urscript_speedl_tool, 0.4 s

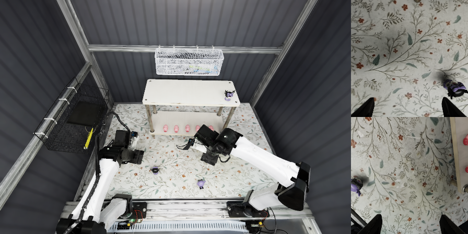R 174 696 340, 0 95 31, 36 -29 89, 70. L -210 742 347, 9 91 41, 98 0 -21, 82. Camera 885, 1 77 64, 100 -1 0

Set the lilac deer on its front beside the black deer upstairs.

speedl(in_tool([0.001, -0.096, 0.059, 0.23, -0.05, -0.45]), a=5) # right
rq_move(66) # right
speedl(in_tool([0.000, 0.000, 0.000, 0.00, 0.00, 0.00]), a=5) # left
rq_move(32) # left
